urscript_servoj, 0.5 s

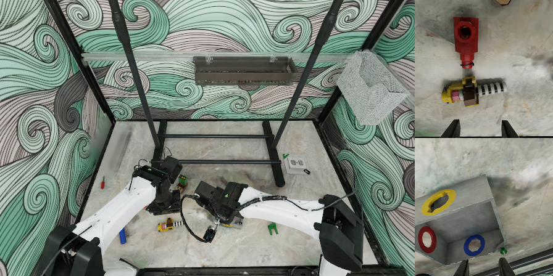R joints 63 109 80 -55 17 -89, 224 8 92, 33 -2 -94, 49 86 15, 25. L joints -24 81 57 -64 3 -31, 212 199 108, 2 -7 -100, 11 -99 7, 37. Camera -52 74 844, 63 -1 -78, -1 -100 1
servoj([1.0954, 1.8973, 1.4022, -0.9606, 0.3038, -1.5520]) # right
rq_move(189) # right
servoj([-0.4115, 1.4142, 0.9888, -1.1129, 0.0511, -0.5424]) # left
rq_move(157) # left

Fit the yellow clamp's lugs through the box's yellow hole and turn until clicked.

servoj([0.9252, 1.7590, 1.2514, -0.8131, 0.0358, -1.3803]) # right
servoj([-0.4399, 1.3669, 0.8908, -1.0945, -0.0014, -0.6615]) # left
rq_move(156) # left
